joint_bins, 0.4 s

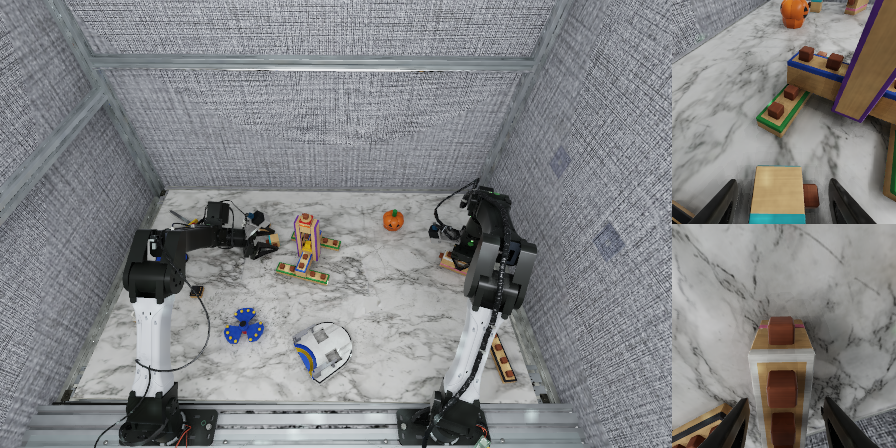R joints -17 129 109 -69 0 -80, 421 -437 47, 1 -1 -100, 88 -47 2, 54. L joints -2 137 90 -9 60 52, 506 134 26, 24 -88 -42, -97 -26 -1, 64. Camera -128 -60 869, 64 -1 -77, 0 -100 1

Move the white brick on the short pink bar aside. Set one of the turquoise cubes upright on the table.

127 128 128 128 128 127 147 128 128 128 128 128 128 178
